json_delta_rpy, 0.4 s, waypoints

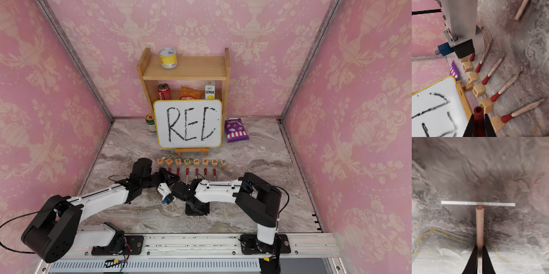R 128 -26 13, 0 0 -100, 2 -100 0, 5. L 257 74 98, 35 -78 -52, -27 44 -85, 11. Camera -122 -64 874, 63 0 -78, -1 -100 -1

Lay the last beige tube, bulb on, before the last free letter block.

{"right": {"position": {"x": 1.1, "y": -8.5, "z": 33.9}, "rotation": {"roll": 4.2, "pitch": 1.4, "yaw": 4.5}, "grip": 0.01}, "left": {"position": {"x": 6.1, "y": -19.5, "z": -3.3}, "rotation": {"roll": -0.4, "pitch": -0.2, "yaw": -1.2}, "grip": 0.09}}
